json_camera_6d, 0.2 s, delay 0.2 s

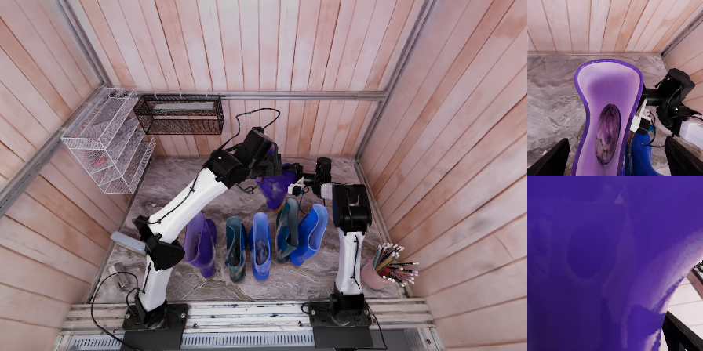R 80 6 982, -98 -10 18, 0 -87 -49, 75. L 11 -40 757, 34 -12 93, 94 -1 -34, 86. Camera 900, 0 -64 -77
{"right": {"position": [0.080, 0.006, 0.982], "rotation": [-0.212, 0.477, -0.853, 0.000, -0.873, -0.488], "gripper": 0.075}, "left": {"position": [0.011, -0.040, 0.757], "rotation": [-0.052, -0.993, -0.105, 0.940, -0.013, -0.341], "gripper": 0.086}}

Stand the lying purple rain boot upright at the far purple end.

{"right": {"position": [0.078, 0.007, 0.980], "rotation": [-0.193, 0.480, -0.856, -0.001, -0.872, -0.489], "gripper": 0.035}, "left": {"position": [0.011, -0.039, 0.759], "rotation": [-0.047, -0.994, -0.101, 0.942, -0.010, -0.336], "gripper": 0.075}}
